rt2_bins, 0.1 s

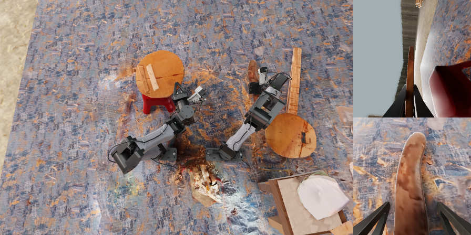R 412 -395 27, 63 9 -77, 11 -99 -2, 88. L 296 62 275, 96 27 2, 3 -5 -100, 11. Camera -119 2 1122, 29 7 -96, 1 -100 -7

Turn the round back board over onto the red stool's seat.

0 128 128 128 128 128 128 10 130 133 121 127 128 132 255
